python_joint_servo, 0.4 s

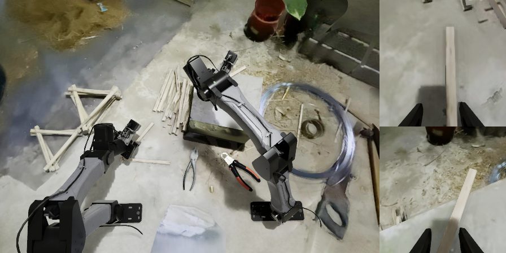R joints 36 129 127 -66 45 62, 474 -105 186, 62 -41 -67, -56 -83 -2, 36. L joints -1 79 30 -12 20 31, 284 255 18, 44 -34 -83, -60 -80 0, 47. Camera 68 23 894, 30 0 -95, -1 -100 0
right.servo_j([0.636, 2.243, 2.214, -1.160, 0.778, 1.085])
right.gripper.move(0.036)
left.servo_j([-0.018, 1.373, 0.518, -0.205, 0.348, 0.536])
left.gripper.move(0.047)

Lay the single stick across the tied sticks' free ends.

right.servo_j([0.623, 2.261, 2.228, -1.191, 0.748, 1.081])
right.gripper.move(0.000)
left.servo_j([-0.037, 1.395, 0.473, -0.146, 0.337, 0.519])
left.gripper.move(0.000)
